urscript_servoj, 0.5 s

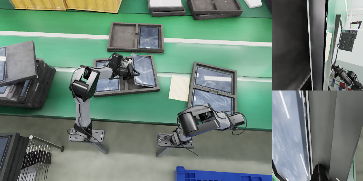R joints -74 79 34 -27 -25 34, 146 -484 27, 50 -16 -85, -83 19 -53, 0. L joints -20 116 68 5 51 -53, 402 -20 76, 16 -88 -45, 7 -45 89, 9. Camera -195 -30 963, 47 2 -88, 6 -100 1
servoj([-1.2916, 1.3717, 0.5971, -0.4640, -0.4437, 0.5855]) # right
rq_move(255) # right
servoj([-0.3442, 2.0300, 1.1833, 0.0860, 0.8857, -0.9194]) # left
rq_move(231) # left

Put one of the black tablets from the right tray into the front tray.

servoj([-1.3435, 1.4132, 0.4800, -0.2442, -0.6638, 0.5915]) # right
rq_move(255) # left
